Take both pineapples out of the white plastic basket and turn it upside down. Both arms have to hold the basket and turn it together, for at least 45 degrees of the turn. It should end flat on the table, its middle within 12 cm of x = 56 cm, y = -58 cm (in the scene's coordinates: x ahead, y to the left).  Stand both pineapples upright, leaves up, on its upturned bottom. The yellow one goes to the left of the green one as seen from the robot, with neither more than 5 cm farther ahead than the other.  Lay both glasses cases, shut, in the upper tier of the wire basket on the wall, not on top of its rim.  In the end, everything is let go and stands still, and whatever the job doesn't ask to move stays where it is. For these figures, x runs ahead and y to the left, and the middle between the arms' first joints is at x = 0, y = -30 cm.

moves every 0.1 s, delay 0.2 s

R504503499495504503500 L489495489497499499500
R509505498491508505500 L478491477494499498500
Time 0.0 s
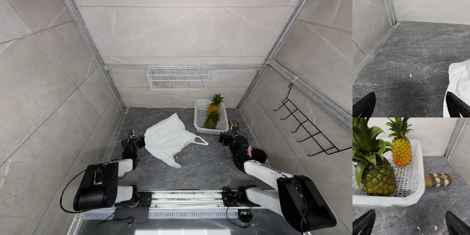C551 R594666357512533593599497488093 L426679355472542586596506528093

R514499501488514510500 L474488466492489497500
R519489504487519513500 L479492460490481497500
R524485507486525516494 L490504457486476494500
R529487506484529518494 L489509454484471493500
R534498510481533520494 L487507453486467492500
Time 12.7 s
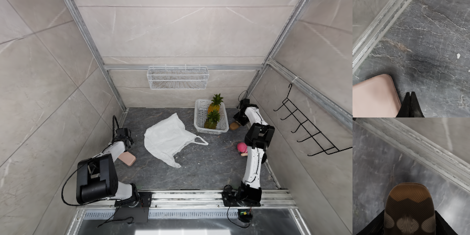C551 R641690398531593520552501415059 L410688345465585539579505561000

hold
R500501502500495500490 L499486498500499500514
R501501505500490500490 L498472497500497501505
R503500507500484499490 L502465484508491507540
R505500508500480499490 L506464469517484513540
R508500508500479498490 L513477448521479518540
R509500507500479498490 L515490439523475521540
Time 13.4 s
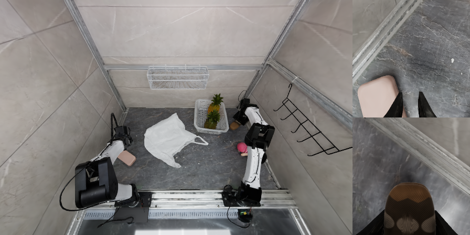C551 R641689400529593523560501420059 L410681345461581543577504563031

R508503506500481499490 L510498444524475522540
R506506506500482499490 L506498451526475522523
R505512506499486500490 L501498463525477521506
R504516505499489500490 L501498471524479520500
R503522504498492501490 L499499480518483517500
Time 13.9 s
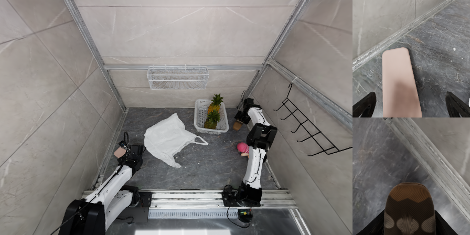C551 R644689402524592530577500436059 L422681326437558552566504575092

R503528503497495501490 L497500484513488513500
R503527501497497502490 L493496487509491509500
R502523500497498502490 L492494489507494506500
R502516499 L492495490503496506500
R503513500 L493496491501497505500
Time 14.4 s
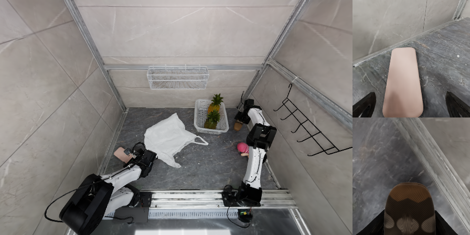C551 R645692404522592531582500443059 L425683322424540551556501583092

R502513499 L493498491500498505500
R502513499 L494498491499498505500
R502513498 L495499492499499505500
R501510499 L496500493498499503500
R500505500 L497501495
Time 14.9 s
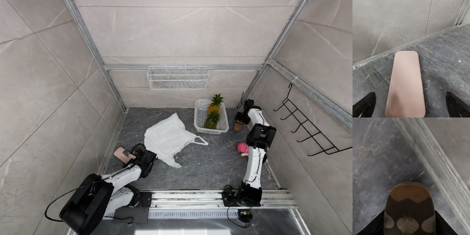C551 R645693404521593531583500444059 L424681321422537550554499584092

L499500498
hold
hold
hold
hold
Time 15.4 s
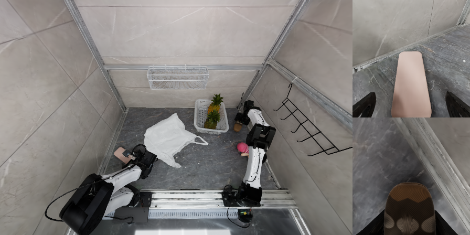C551 R645695403521593530583500444059 L423681319420536549553502585092

R499500500500500500527 L501503504502501499500
R499500500500500500527 L501506506503501498500
R500500501501500500524 L500512506503501498500
R500500500 L500517507503501499500
R499498499502500499500 L498520506
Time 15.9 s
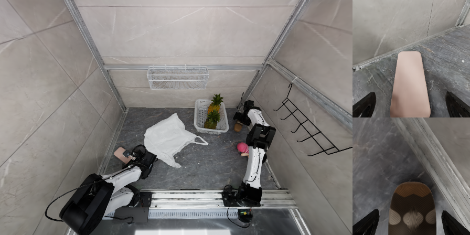C551 R646695404521593531583500444084 L423682320421535550554500584092

R498496498503500498500 L498518507
R496493495505500496500 L498514508503501498500
R495479495508500494500 L499513509503501497500
R500500500500500500500 L500500500500500500500
R500500500500500500500 L500500500
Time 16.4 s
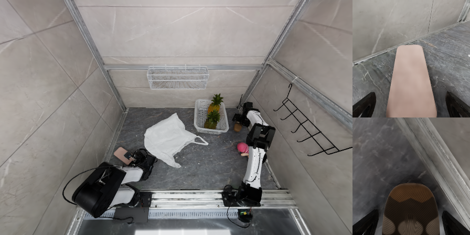C551 R646699404521592532583500444085 L421689320420534550554502584092

R503500507
R497507496497500501500
R496508493496500502500
R496508493496500502500
R496508493496500502495
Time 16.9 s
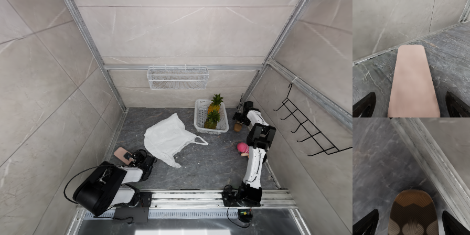C551 R646696406523591536583501444085 L421689319420534550553502584092

R497507493496500501495 L501501502
R497506494497500501500 L501500502
R499504496 L501500502
R499503497 L501499502
R499503498 L501500502
R499502498 L501500502
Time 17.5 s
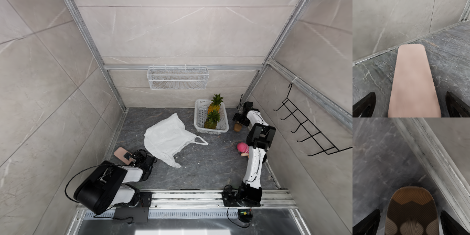C551 R646698405522592533583500444081 L421690319420534550554503584092

R499502498 L501500502
R500502498
hold
hold
hold
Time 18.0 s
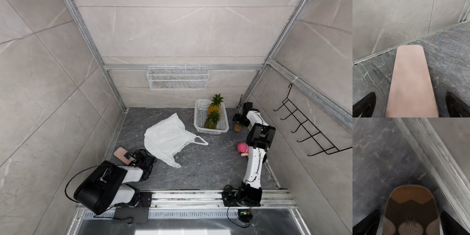C551 R646699404522592532583500444081 L421689320420534550554502584092

R501488503502500499505 L501503502501500499500
R501478504504500499505 L501506504
R502467506506500498500 L500510505501500498500
R502456507508500497500 L499512505502500497500
R502452505509500497500 L497513503502500497500
R501450503509500497500 L497514501
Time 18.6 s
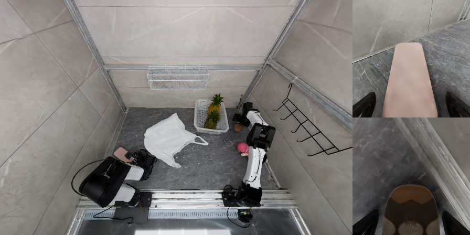C551 R646699404522592532583500444085 L421692321421534550554502584092

R501455503511500496500 L497513498500500499500
R501462506513500494500 L497511497500500500500
R501469505514500493500 L497506497
R501470507516500492500 L497503496
R501468508518500490500 L497501497
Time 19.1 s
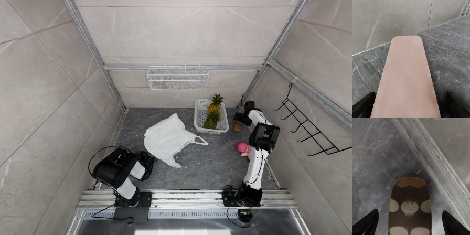C551 R645693402523590536583501444085 L421697322421535550554502584092

R501464510520500488500 L497501496
R501461511521500487500 L497502495
R502460512522500487500 L497502494
R502460511522501486500 L497502495
R502461510521501486500 L498502496
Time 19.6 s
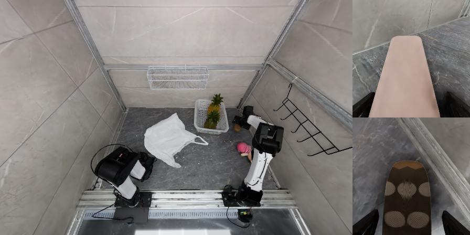C551 R642695397528585544583501444085 L421697322421535551554501584092

R502461510521501486500 L499501498
R501461510522500486500
R502461509522501486500
R501461508522501486500
R501460509523501486500
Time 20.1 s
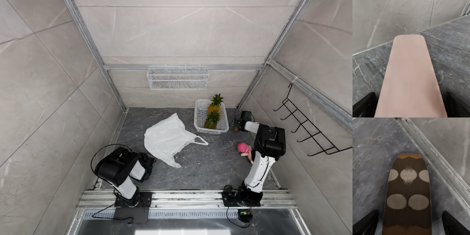C551 R640695394537576554583500444085 L420697321421535550554502584092

R500460508523501486500
R501460507523501487500
R501460507523501487500
R500460507523501488500
R499460507524501488500
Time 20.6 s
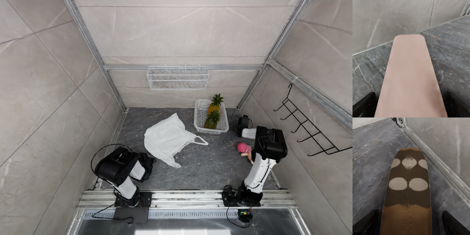C551 R638696390543564564583498445085 L420697321421535550554502584092

R499461507523501488500
R500464507522501489500
R501472507520501490500
R501482506517501491500
R501493505513501493496
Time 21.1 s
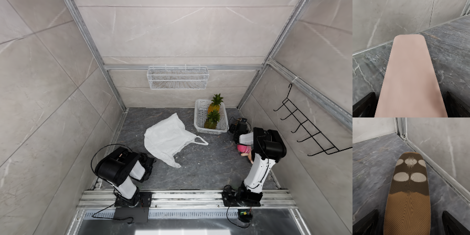C551 R636694387548549573584499445085 L420697321421535550554502584092

R500500504509501495500
R500499504507501496500
R501497505507501496500
R501494505506501497500
R501492504505501497500
